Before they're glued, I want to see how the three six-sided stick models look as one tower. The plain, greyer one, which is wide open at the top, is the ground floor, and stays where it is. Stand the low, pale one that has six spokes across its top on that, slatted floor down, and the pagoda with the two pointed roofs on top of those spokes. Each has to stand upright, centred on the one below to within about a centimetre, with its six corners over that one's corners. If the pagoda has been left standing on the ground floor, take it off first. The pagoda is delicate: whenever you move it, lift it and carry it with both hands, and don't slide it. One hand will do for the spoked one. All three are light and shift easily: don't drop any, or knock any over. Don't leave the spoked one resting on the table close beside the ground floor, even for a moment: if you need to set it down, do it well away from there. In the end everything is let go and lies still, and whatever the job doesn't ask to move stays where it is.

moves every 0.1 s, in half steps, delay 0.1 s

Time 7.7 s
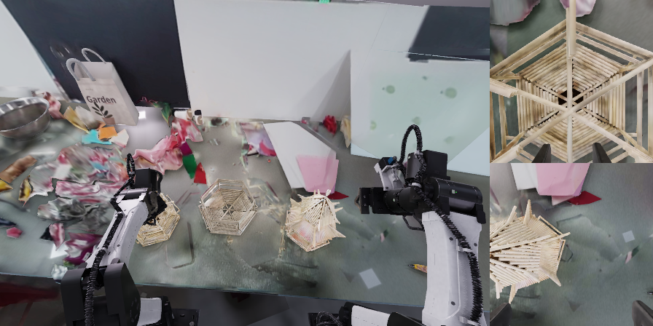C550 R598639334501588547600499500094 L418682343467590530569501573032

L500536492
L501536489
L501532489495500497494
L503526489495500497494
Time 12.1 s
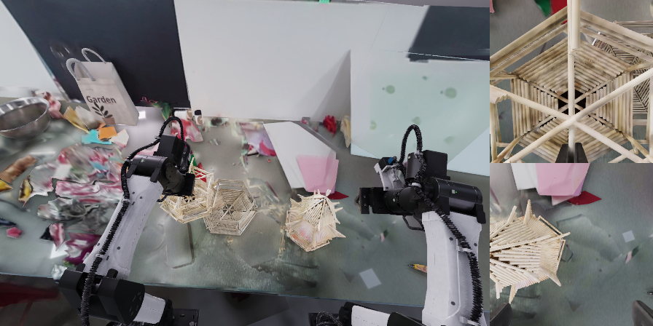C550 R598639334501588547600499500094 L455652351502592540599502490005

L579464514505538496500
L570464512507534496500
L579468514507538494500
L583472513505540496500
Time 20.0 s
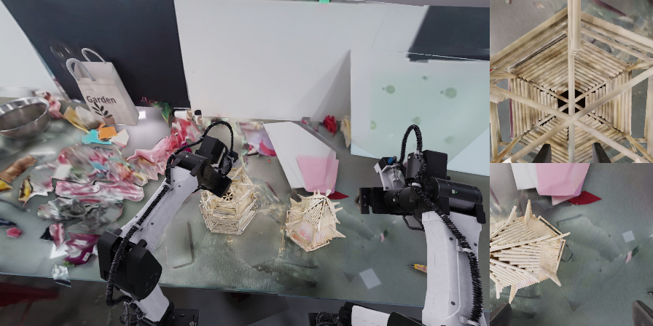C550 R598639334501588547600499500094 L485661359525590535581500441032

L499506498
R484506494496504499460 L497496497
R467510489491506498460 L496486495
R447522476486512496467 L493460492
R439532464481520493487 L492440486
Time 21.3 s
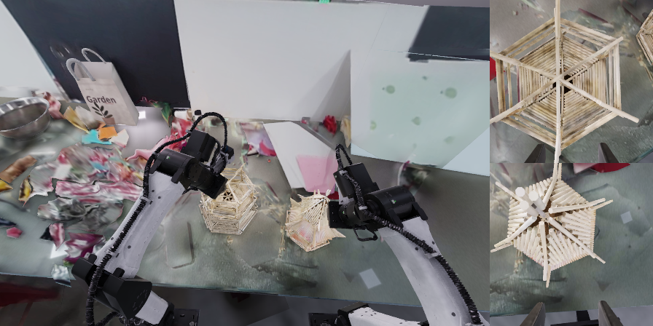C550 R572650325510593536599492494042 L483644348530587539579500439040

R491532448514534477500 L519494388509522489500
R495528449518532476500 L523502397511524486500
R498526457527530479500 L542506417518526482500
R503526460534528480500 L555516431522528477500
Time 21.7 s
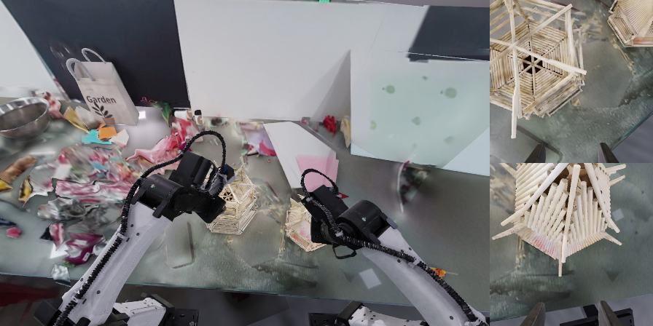C550 R564657317519590538598485487042 L485644330538585538573498431040

R511518467533524484500 L552516451521524479500
R515512479536522489500 L563518473522524477500
R514510485539518492500 L576516488524524474500
R515510487539514492500 L576522490521524473500
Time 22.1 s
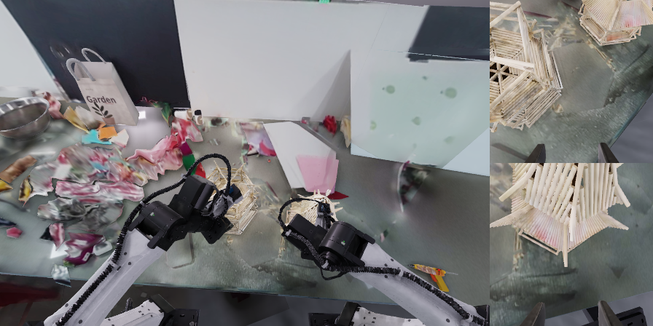C550 R561662310526585546596481480042 L492650322549579537562498422040

R510508491541510496500 L582520496521522473500
R510506497541510498500 L587512503522522470500
R510506497542508500500 L593512505524524470500
R508506500540504503500 L595516509522522470500
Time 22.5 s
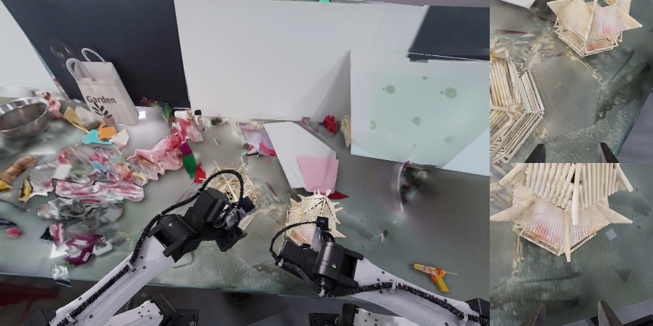C550 R559667307527578557596483478042 L503658320559573534552498415040

R509506502541502504500 L598522513519520471500
R509504503542502506500 L598528514517520474500
R511496507533504505500 L572512512514514477500
R512496511533502505500 L569510513514514477500
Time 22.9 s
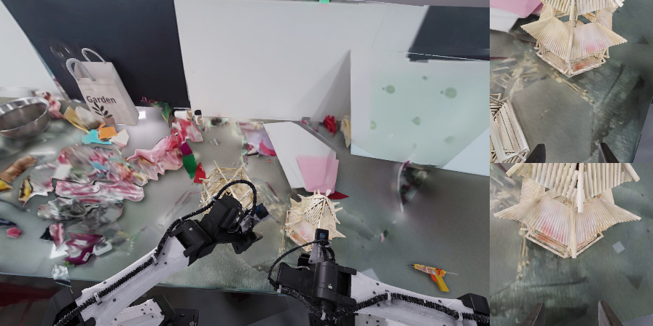C550 R558671304524571567597488478042 L515665322569565532543498410040

R514500512535500506500 L574512516514514477500
R516506510535496504500 L579526514513516480500
R514498511530498503500 L562526506510514484500
R513494517530498503500 L547518511510512484500
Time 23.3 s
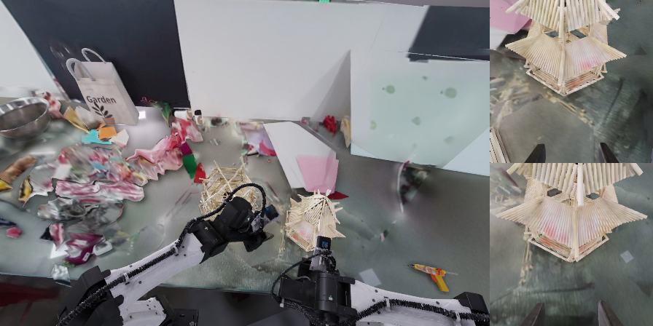C550 R559674304520565573598494479042 L525670325574560529538498407040

R516494520528498502500 L538506516510510484500
R518496520527498500500 L534510517509508487500
R516492518524498497500 L527516515507508489500
R514490519522498496500 L522510512508508491500
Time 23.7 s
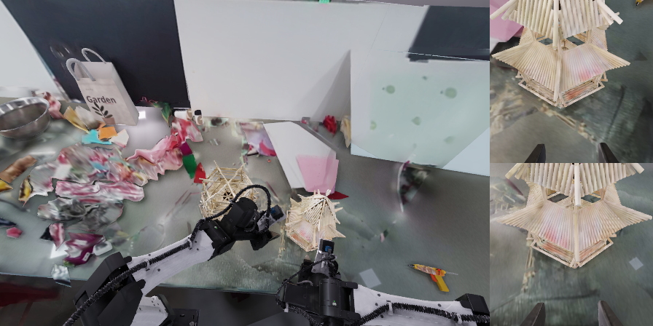C550 R559676305517560578598499479042 L530674327578556527535498406040

R515490516519498494500 L516506512508506491500
R517490516519498494500 L514506511508506493500
R517490514519496492500 L512506511508504493500
R517492514518496490500 L512508511508504493500
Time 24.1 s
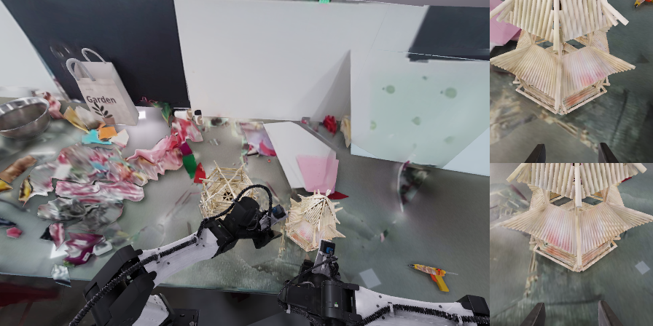C550 R559677306515558580598503480042 L532676329579555526533498406040

R517490514518498490500 L512508511507504494500
R516488512516498489500 L508504506507504496500
R516486510514498490500 L505500503507504496500
R516484510514498490500 L504496501507504496500
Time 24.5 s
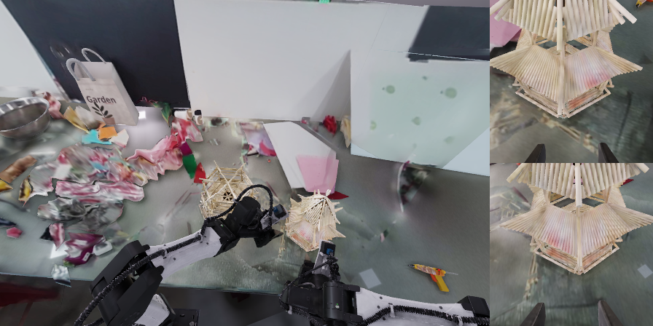C550 R559678307514556582598504481042 L533678330580554526532498405040

R517486509514500490500 L504496501507504496500
R517486509513500488500 L502498501505502496500
R515488508511500488500 L502498501505502496500
R512490505508500491500
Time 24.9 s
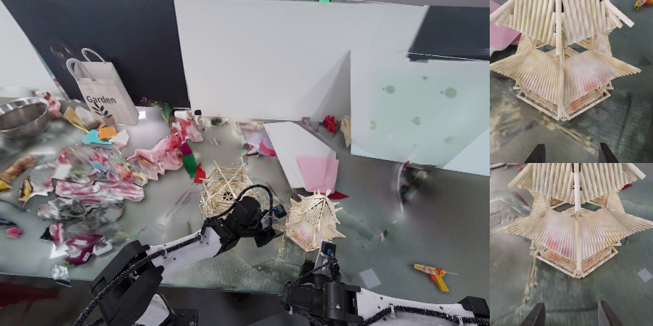C550 R560677307514553584598503481042 L534677331581552526532499405040

R511494503504500493500 L499504498
R508496500 L498506499
R508500498 L498504499
R506500498
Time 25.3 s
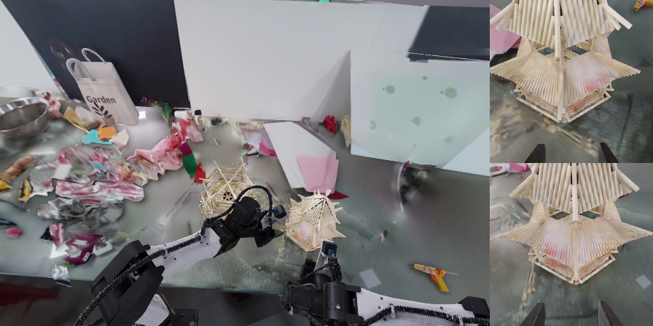C550 R561676308516550585598501481042 L534677331582551527531500405040

hold
hold
hold
hold
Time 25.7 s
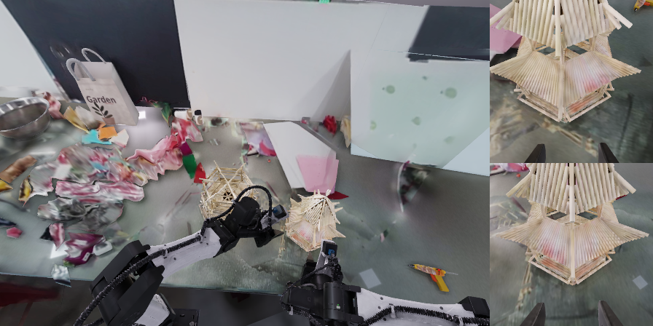C550 R562676308516550585598499481042 L534677331582551527531500405040

hold
R500504506 L503502503
R502508512 L506502507
R501514518 L509502508
R494516523 L510498512
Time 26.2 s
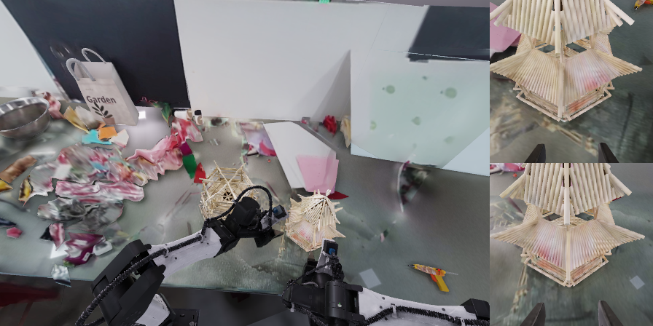C550 R563677309518550585598498480042 L534678331581552526531499405040

R488516524500496506500 L515492516
R482514522500494508500 L519488521
R479512521498494509500 L524482524505500496500
R477512520498494509500 L527474527507500494500
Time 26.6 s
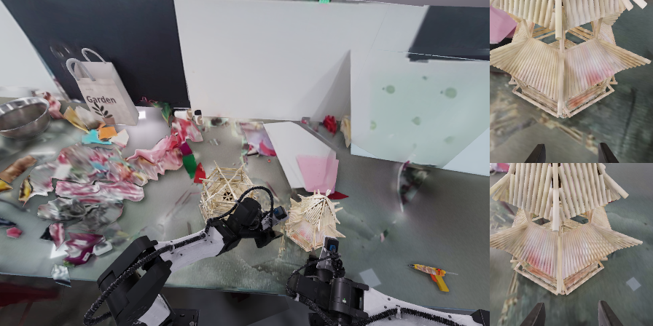C550 R566678312520549585598495479042 L534682331580555525531498405040

R479512519497494511500 L529472527507500494500
R478514517497492511500 L528476525507500494500
R479514519498492513500 L530480522507500494500
R475514520498492513500 L530482522507500494500
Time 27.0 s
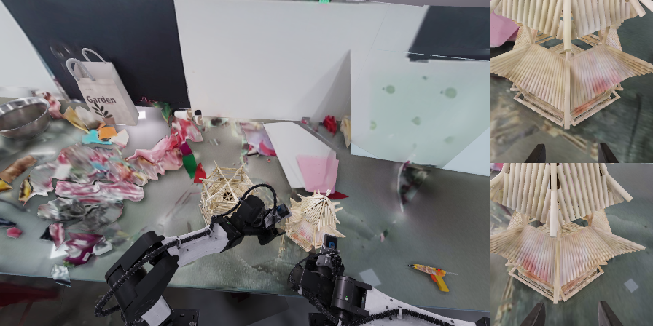C550 R567680314521548585598494479042 L537682334580554525531498405040

R475514520498494513500 L532482522507500494500
R473512521500494513500 L533480519507500494500
R473512523500494515500 L534480517507500494500
R475512522500492515500 L536480516505500494500
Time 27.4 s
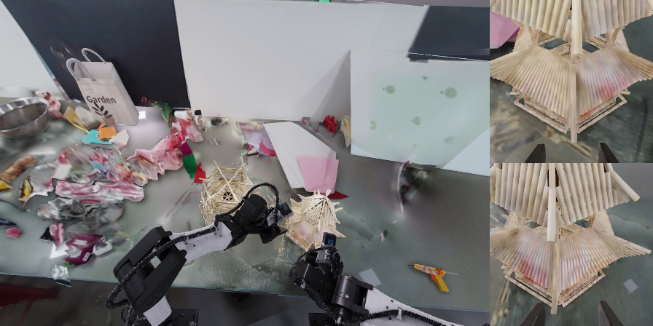C550 R567681316521549585598493479042 L539684336580554525531498405040

R474510525500492515500 L534482517505500494500
R472508525501492516500 L536482514505500494500
R470506526501492516500 L533484511505500494500
R472508525501492516500 L532482509505500494500
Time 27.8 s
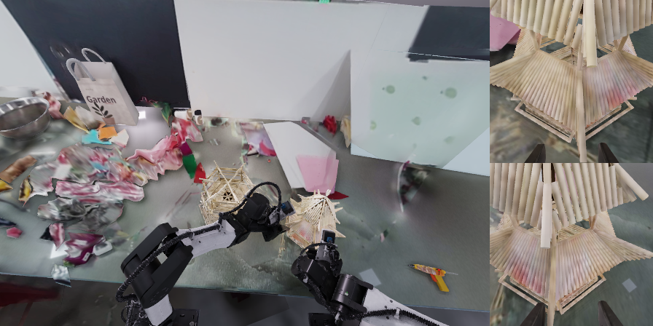C550 R568683319522549584597492479042 L541685338580554525531498405040

R471506521503492516500 L529480508505498494500
R471506523503492516500 L529478508505498494500
R470506524503492516500 L530478510505498496500
R471504523503492516500 L528480510505498496500
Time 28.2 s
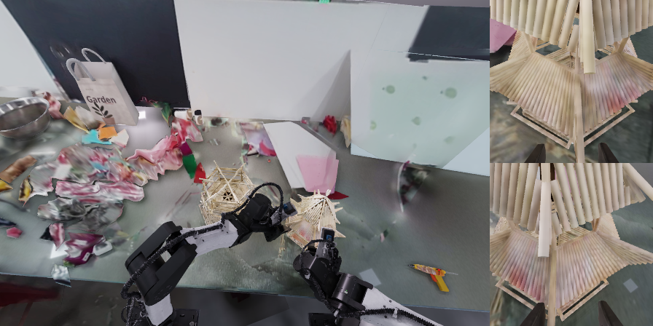C550 R569685321522550584598493479042 L543686338581554525530499405040

R470500517503492516500 L524480510505496496500
R469500515502492514500 L519480509505496496500
R470498513502492514500 L517480509505496496500
R472498512502494514500 L517480509503496497500
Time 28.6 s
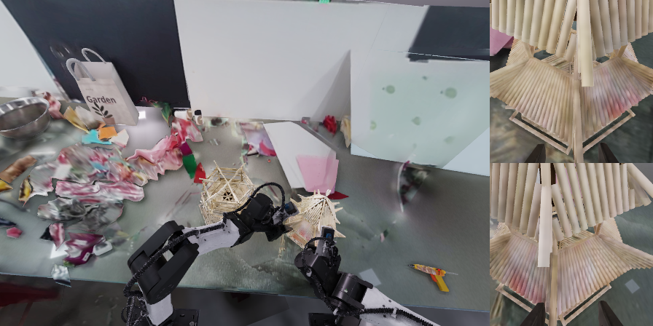C550 R568685322521549584598494480042 L544686338581553525530499405040

R474498512503494516500 L517482507
R476498511502494514500 L514482506
R481496508503496511500 L507490504
R487498506502498508500 L503496503
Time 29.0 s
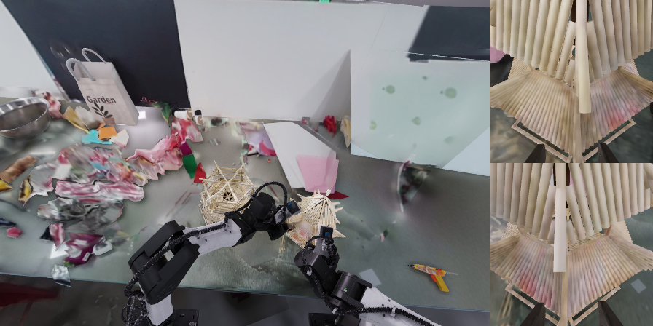C550 R566685323517550585598498482042 L546684339581552526531500405040

R494498502
hold
hold
hold
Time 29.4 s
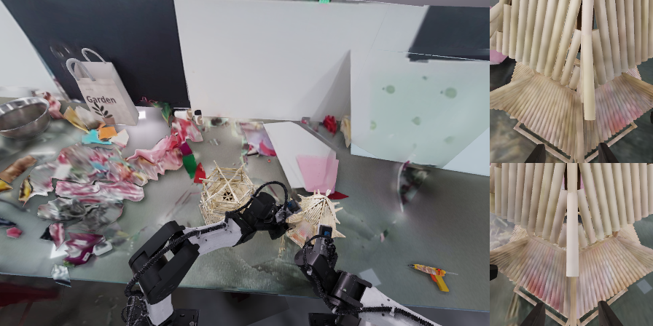C550 R565685323515550585598500483042 L546683339581552527532500405040

L500502494
L503502489
R502500499499500498494 L501502489500500500494
R502500499499500498494 L500502492500500500494
R502500499499500498488 L497502497500500500488
R502500499499500498488 L495502497500500500488
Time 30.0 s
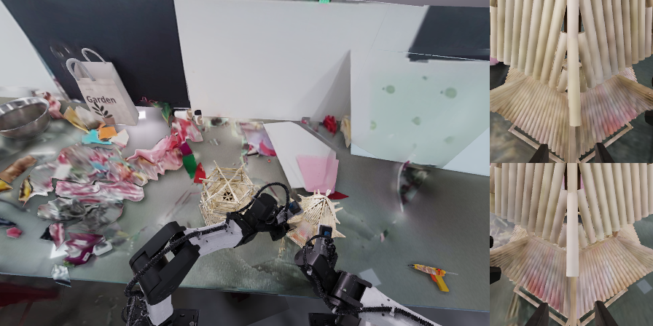C550 R565685323515550585598500483034 L547683338581552527531500405033

R502500499499500498488 L495502497500500500488
R502500499500500500488 L495502497500500500488
R502500499500500500488 L495502497500500500488
R502502499499500498490 L495500497500500500491
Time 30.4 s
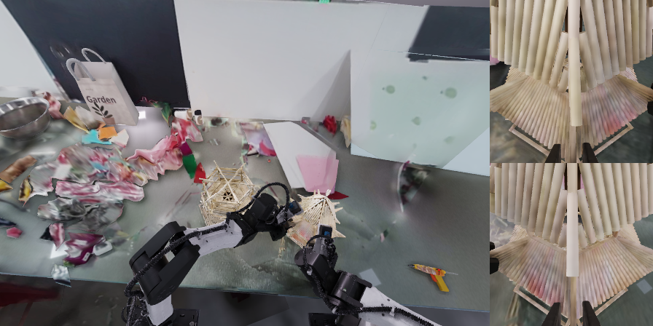C550 R565685323515550585598500483015 L547683338581552527531500405014

R502502499499500498493 L495502497500500500493
R502502499499500498495 L495502497500500500495
R500502500500500500495 L497502497
L497502497
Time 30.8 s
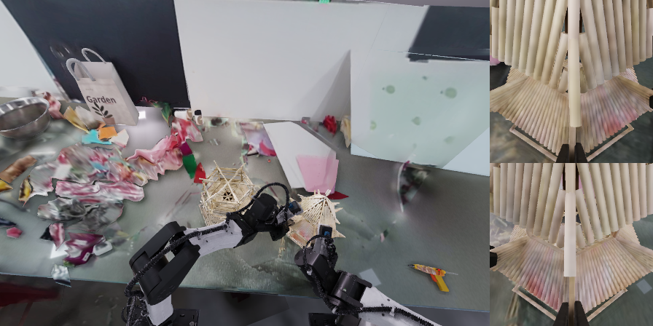C550 R565685323515550585598500483005 L547683338581551527531500405005

L495502497
R500480500500500500504 L495482497500500500504
R502462499500498500500 L496462495500498500500
R502436499499496498500 L496436493500496500500
R502414499500492500500 L496412493501494502500
R505378503504488499500 L494376493502488501500
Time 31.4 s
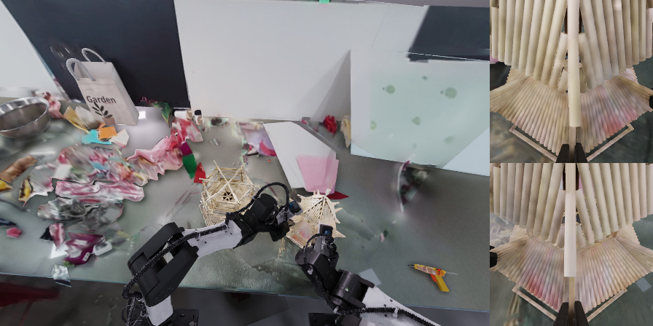C550 R565683323514552584599500484005 L547682338581552527533498406004

R506356505506484498500 L496352493504484501500
R502344506508480498500 L489340491504482501500
R495342506506478498500 L483340491504480501500
R487348506504476499500 L474346489502478501500
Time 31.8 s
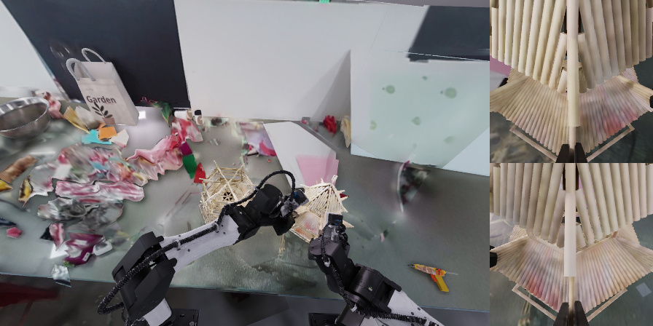C550 R566664323509552585600500490005 L547663337579552533539499408005

R479350506504474499500 L467348489502476501500
R467352510504474501500 L454354493501476502500
R458356513505472503500 L444358494501474504500
R444362515505472503500 L430364496501474502500
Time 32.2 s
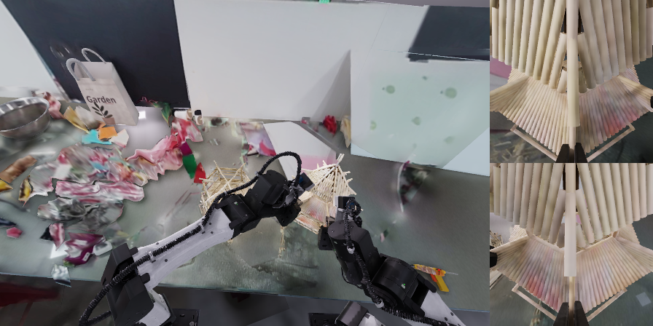C550 R564643325502551586600498499005 L544642337576551541548500412005

R434368516503470503500 L422368496501474502500
R420376520504470505500 L406376499501474502500
R406384522506470507500 L395382498501476502500
R399404520506470507500 L391402497501480502500
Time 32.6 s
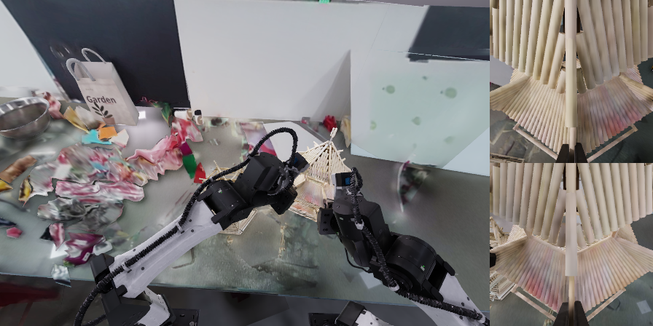C550 R556625328494552585600497509005 L535624338569552550558500419005

R401422519506472507500 L392420495502482499500
R409440517504474505500 L404434493501486498500
R411448516506476505500 L408442494503486497500
R409450517508476506500 L407442496505488496500
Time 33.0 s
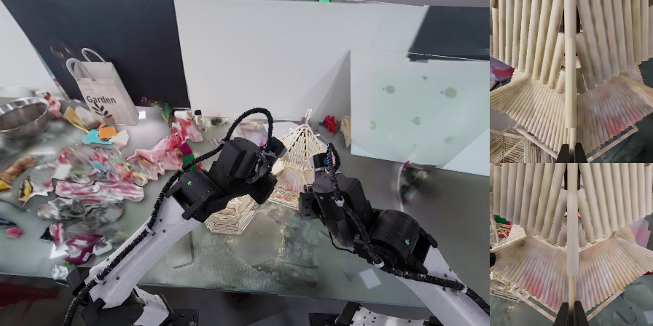C550 R542617333485553583598498519005 L520616340562554557567500426005

R409454517508478506500 L407446496507488496500
R405460518509478508500 L403450498509488495500
R402462521509478508500 L402454500511488495500
R406468522509478508500 L406458499511490495500
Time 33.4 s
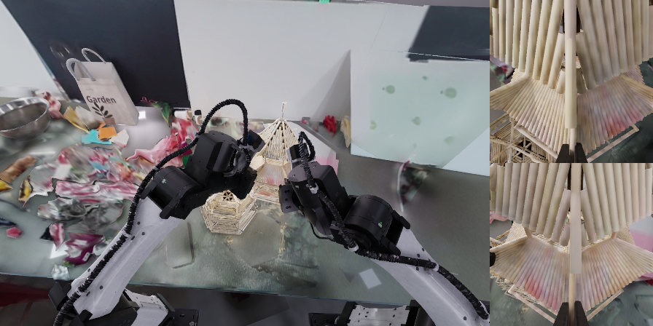C550 R529615336478554581596497527005 L507614342556557560573499432005

R404476522509478508500 L406466501513490494500
R406480522509478508500 L408472500512490492500
R410482521508480506500 L412472499514490492500
R418482520511480507500 L421470501517490493500
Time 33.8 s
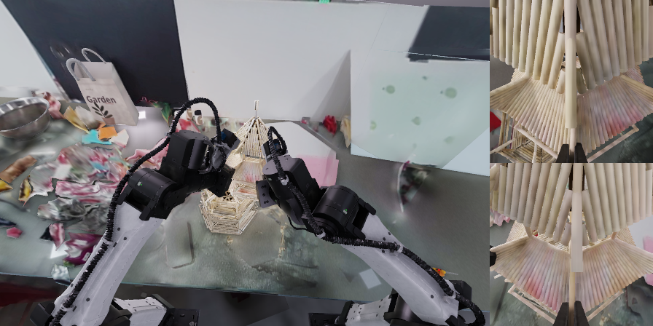C550 R515618340471555578593498536005 L492617344551558563579498438005

R430482519511484507500 L433470499519492494500
R443482517511486507500 L446470500519496494500
R451480517511488507500 L454466501521496494500
R463474515512492507500 L467458502521500494500
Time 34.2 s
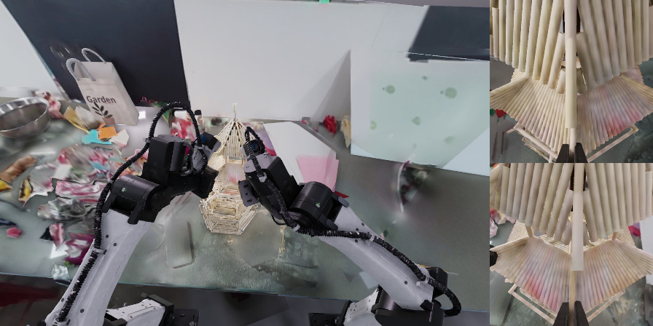C550 R505621342465556575590499543005 L482621344547560565583497444005

R472474511512494507500 L477460501524500495500
R480476510512496507500 L483460499524502495500
R482480510511496507500 L484464496524502495500
R480484510511496509500 L483466499522502498500
